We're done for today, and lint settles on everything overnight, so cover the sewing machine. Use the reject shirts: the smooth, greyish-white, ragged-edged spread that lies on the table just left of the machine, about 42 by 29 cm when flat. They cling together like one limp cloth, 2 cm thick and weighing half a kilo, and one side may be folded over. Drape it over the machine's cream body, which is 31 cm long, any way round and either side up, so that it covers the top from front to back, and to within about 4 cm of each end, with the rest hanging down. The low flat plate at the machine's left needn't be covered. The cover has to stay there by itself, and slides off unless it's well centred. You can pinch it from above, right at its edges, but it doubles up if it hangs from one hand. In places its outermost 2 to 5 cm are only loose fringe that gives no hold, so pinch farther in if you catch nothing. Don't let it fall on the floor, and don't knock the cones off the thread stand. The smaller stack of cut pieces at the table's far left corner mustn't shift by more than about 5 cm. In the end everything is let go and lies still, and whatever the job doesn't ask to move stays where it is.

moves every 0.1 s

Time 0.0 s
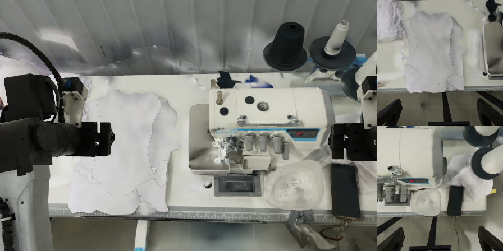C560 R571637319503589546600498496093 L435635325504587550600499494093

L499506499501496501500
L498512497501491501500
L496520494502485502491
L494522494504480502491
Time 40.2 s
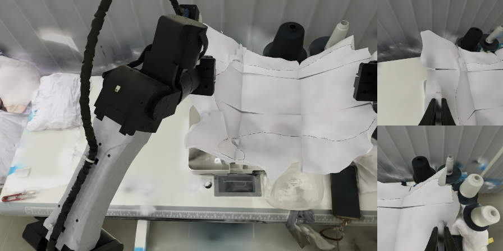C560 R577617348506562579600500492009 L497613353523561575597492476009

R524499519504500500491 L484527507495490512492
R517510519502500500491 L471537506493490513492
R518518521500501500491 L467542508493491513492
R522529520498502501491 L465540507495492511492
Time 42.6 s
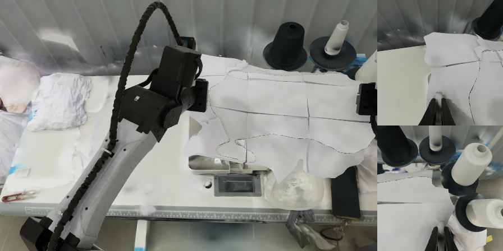C560 R589645353509574567599497490009 L490638358518569570598496478009

R498501507503499504491 L486513497497495507492
R497499504503500503491 L488508497497496506492
L491504497498496504492
R500502499 L492504497498497503492
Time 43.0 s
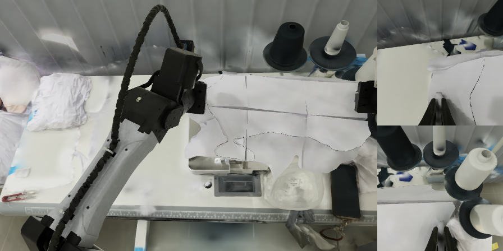C560 R588645355505571570600501492009 L489640358515570570598499481009

R501501498 L494503497498498503492
R501501497 L494503497498498503492
R502501497 L495503497498498502492
R502501497 L495503498498498502492
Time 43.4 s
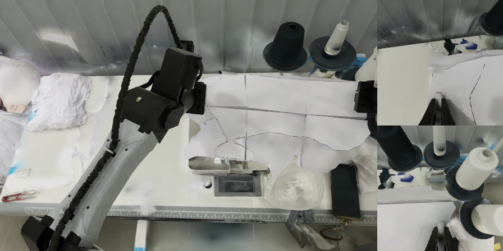C560 R588645355505571570600502491009 L488640357514570570598499481009

R502500497 L495502498
R502500497 L496502498
R503500497 L496502499
R503500497 L497503499
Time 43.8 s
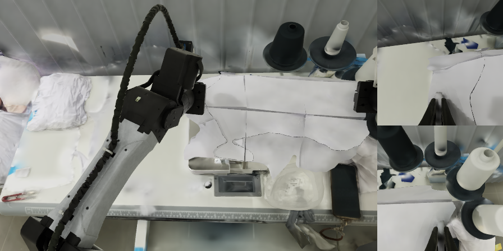C560 R588645355504571570600503492009 L488640357513571570598499482009

R504501497 L498503500
R504500497 L498503500
R503500498 L498503500
R501500498 L498503500
R501500498 L498502500
R502500498 L498502500
R501500498 L498502500
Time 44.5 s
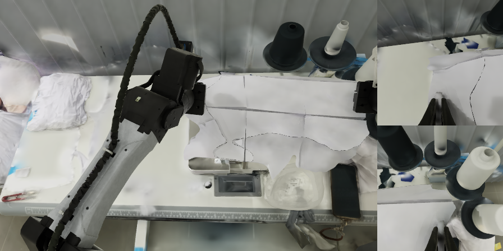C560 R588645355505572570600502491009 L488640357513571569598500482009

L498502500
L498502501
R500499499500499499521 L498502501500500501522
R501499499500499499521 L498502501500500501522
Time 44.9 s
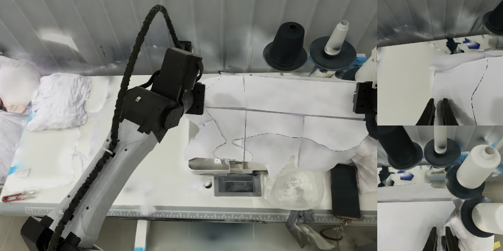C560 R588646354505573568600501492020 L486640357509571570599502485021

R501498501501500500517 L500502500500501501517
R501495507504500501500 L510501499500505498500
R501494509505500501500 L513500499500507497500
R501494509505500501500 L513500499500507497500
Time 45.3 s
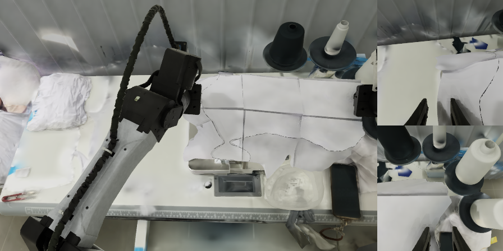C560 R588646353506574567600499492029 L484641357506571570599504488030

R502483504505499501500 L509491496501503496500
R502472499506498501500 L505481493502499496500
R503460489507497501500 L496472485503496496500
R502451481507495500500 L487463477505493496500
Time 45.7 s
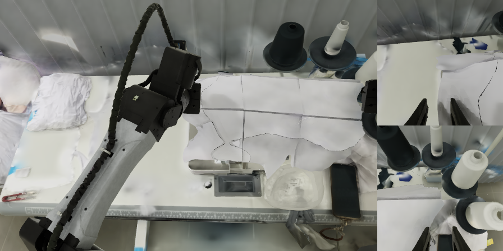C560 R591639352506570571600500491029 L482639356503571570599504491030

R498458470505495500512 L478467468505494497512
R494468464503495501512 L476471461505497495512
R491480460501495502507 L475479459505500495507
R491490473500496502500 L485489471502502495500
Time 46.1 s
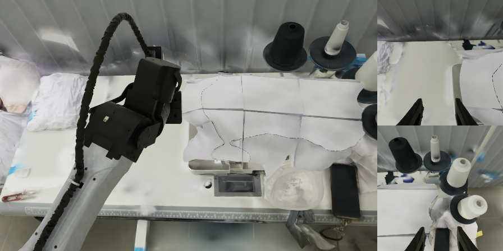C560 R592628341507566575600499492041 L472631346498567574600505499041

R491494474499496502509 L489495474501503496509
R492497476499496502509 L492497477501505496509
R493499474498496503505 L491499474501506496505
R494497476499497502500 L494493475502506495500
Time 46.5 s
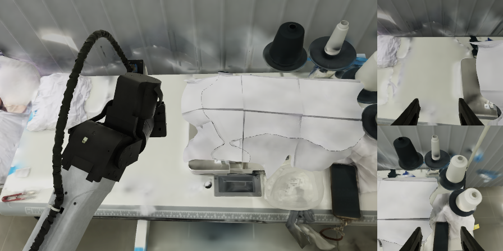C560 R592625333506565576600499493050 L464632339495567574600505502049

R492499483499496502500 L501491480503507495500
R492500486499496502506 L505494484501508495506
R493502488498497503506 L506498487500508496506
R494502489498497503500 L506498488500507496500
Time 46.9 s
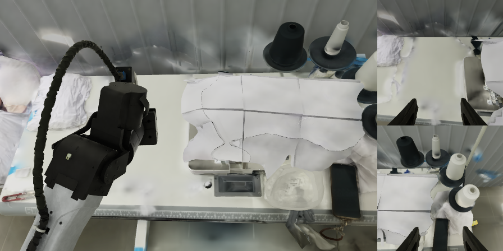C560 R591623329506565576600499493055 L460631336495566575600505502054

R494501490499497503500 L507497487501507495500
R494500491499497502500 L507496488501507495500
R494499492499497502500 L507495488501507495500
R493499492499497502500 L507496489501507495500
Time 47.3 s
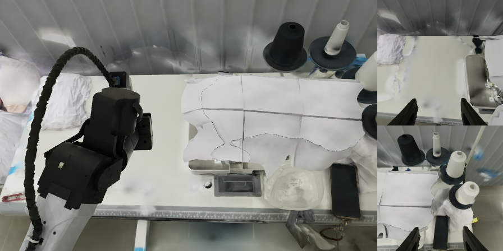C560 R591623326505565576600500494055 L458631333495566575600505502054

R494499493 L509497490501508495500
R494498495 L511497492501508495500
R494498498 L513496494501508495500
R495498499 L514496496501507495500
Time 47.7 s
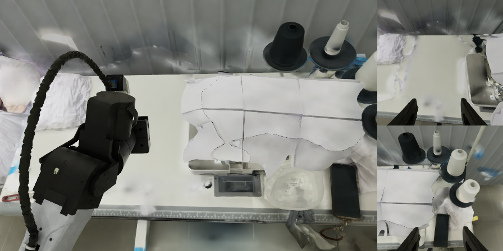C560 R590623325504566575600500494055 L457631332496566575600505501054

R495498500 L514496496501507495500
R496498500 L512496496501506496500
R498498500 L510497497501505497500
R499498501 L506498499501503498500
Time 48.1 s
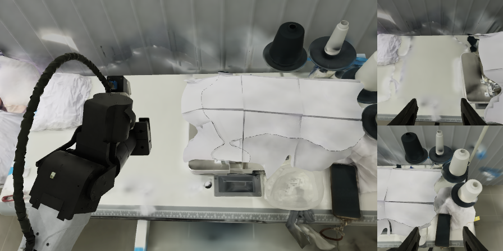C560 R589623324502566575600501496055 L459630331501566575600502497054

L504499501
L503499502
L502498502
L501498502
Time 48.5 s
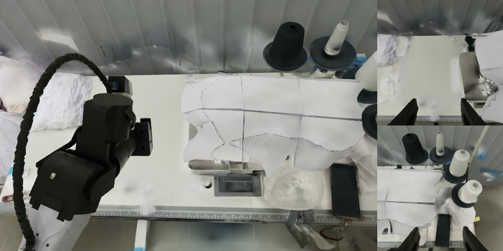C560 R589623324502565576600501496055 L460630331503566575600501496054

hold
hold
hold
hold
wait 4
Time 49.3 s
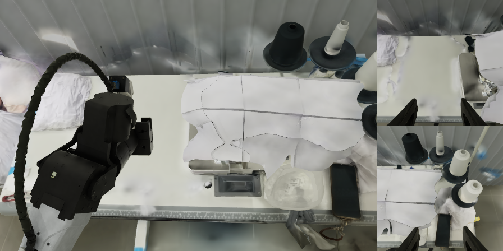C560 R589623325502566575600502496055 L460630331503566575600501496054

hold
hold
hold
hold
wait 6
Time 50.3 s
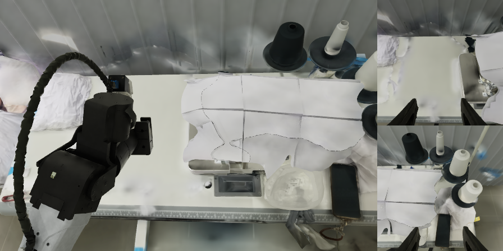C560 R589623325502566575600502496055 L460630331502565576600501496054

hold
hold
hold
hold
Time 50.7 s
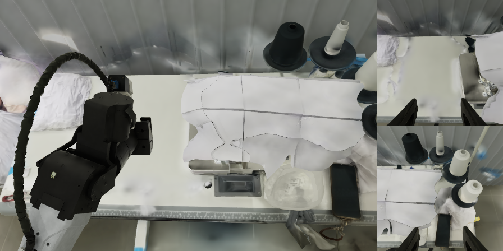C560 R589623325502566575600502496055 L460630331502565576600501496054

done
